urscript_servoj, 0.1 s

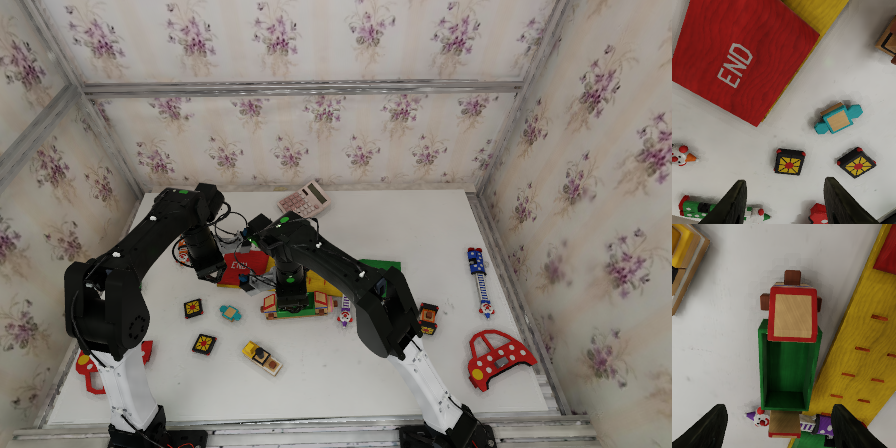R joints 47 133 127 -84 -1 -49, 302 30 104, -1 1 -100, 99 10 -1, 75. L joints -11 113 100 -77 0 50, 366 234 117, 0 0 -100, -88 -47 0, 55. Camera -126 -59 878, 65 -2 -76, -2 -100 1
servoj([0.8203, 2.3260, 2.2216, -1.4744, -0.0227, -0.8554]) # right
rq_move(51) # right
servoj([-0.1990, 1.9799, 1.7399, -1.3455, -0.0076, 0.8708]) # left
rq_move(106) # left

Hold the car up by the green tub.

servoj([0.8221, 2.3231, 2.1709, -1.4314, -0.0108, -0.8274]) # right
rq_move(49) # right
